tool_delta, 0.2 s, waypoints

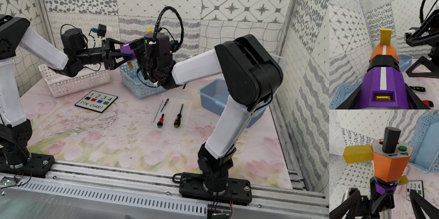R -83 363 830, -36 11 93, 32 95 1, 86. L -137 382 887, 99 -7 16, 17 22 -96, 64. Camera 638, 0 59 81, 100 0 0

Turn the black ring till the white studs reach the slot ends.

R505505499501505500501 L500500500500500500486
